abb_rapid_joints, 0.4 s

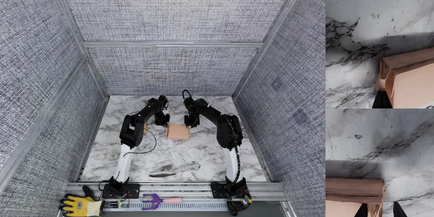R joints 24 127 105 -66 -3 29, 395 -120 46, 1 6 -100, -9 -99 -6, 31. L joints -25 133 113 -64 21 -20, 399 45 51, -7 -36 -93, -11 -92 37, 1. Camera -124 72 881, 64 0 -77, 0 -100 0
T_ROB_R: MoveAbsJ [23.6,126.7,105.1,-66.0,-3.1,28.7], vmax, fine, tool0;
T_ROB_R: g_MoveTo 31.2;
T_ROB_L: MoveAbsJ [-25.5,132.7,112.6,-64.3,21.0,-19.8], vmax, fine, tool0;
T_ROB_L: g_MoveTo 1.2;

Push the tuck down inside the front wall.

T_ROB_R: MoveAbsJ [23.4,127.0,105.3,-67.2,-2.5,28.9], vmax, fine, tool0;
T_ROB_R: g_MoveTo 24.7;
T_ROB_L: MoveAbsJ [-25.4,132.6,112.4,-64.7,20.8,-19.7], vmax, fine, tool0;
T_ROB_L: g_MoveTo 0.0;
